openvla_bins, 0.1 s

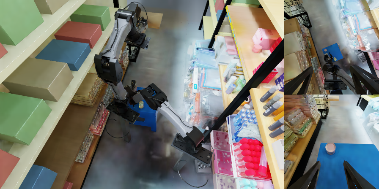R -63 -29 1278, 11 -35 93, 99 9 -8, 59. L -15 -288 902, 26 20 94, 86 40 -33, 92. Camera 1321, 0 -61 -79

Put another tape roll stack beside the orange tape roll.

128 128 134 127 129 126 203 128 128 128 128 128 128 255
